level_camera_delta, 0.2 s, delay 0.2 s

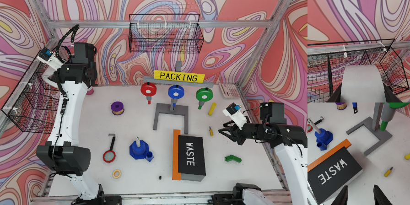R 290 611 355, -56 67 49, 69 6 72, 37. L -384 440 498, -90 28 33, 28 -19 94, 47. Camera 872, 0 78 63, 100 0 0

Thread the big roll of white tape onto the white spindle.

R401473502475474499499 L603540487510542454456
